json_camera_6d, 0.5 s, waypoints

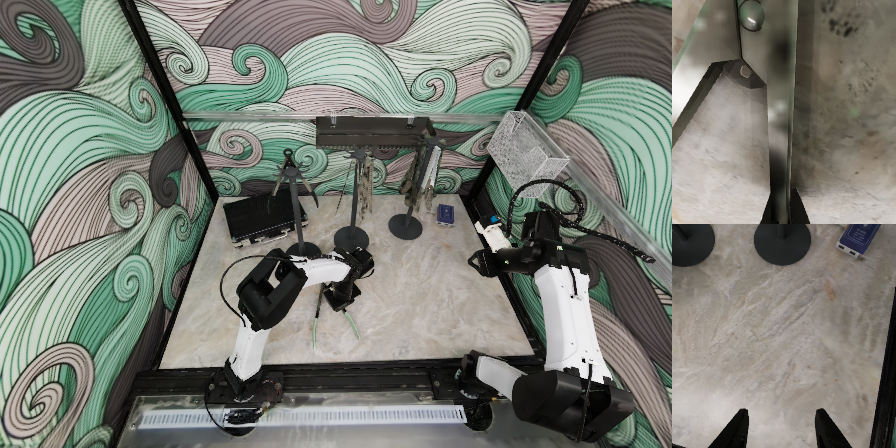R 390 98 745, -18 13 98, 96 -21 20, 44. L 17 268 892, -3 68 74, 84 -39 39, 6. Camera 865, 1 -65 -76
{"right": {"position": [0.390, 0.098, 0.745], "rotation": [-0.229, -0.969, 0.088, 0.957, -0.208, 0.201], "gripper": 0.044}, "left": {"position": [0.017, 0.268, 0.892], "rotation": [-0.549, -0.626, 0.554, 0.835, -0.391, 0.387], "gripper": 0.006}}

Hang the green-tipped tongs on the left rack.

{"right": {"position": [0.390, 0.098, 0.745], "rotation": [-0.230, -0.969, 0.086, 0.957, -0.209, 0.200], "gripper": 0.045}, "left": {"position": [-0.011, 0.131, 0.791], "rotation": [-0.486, -0.860, 0.156, 0.873, -0.469, 0.130], "gripper": 0.000}}
